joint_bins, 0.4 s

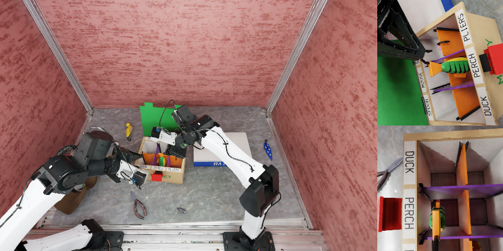R joints 39 102 105 -65 -26 -36, 279 23 240, 5 59 -81, 99 -12 -2, 3. L joints -36 59 76 -61 8 82, 202 120 300, 47 -54 -70, -65 33 -69, 37. Camera -117 -56 892, 63 0 -77, 0 -100 1

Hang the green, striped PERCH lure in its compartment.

127 121 82 164 127 126 0 128 128 128 128 128 128 108
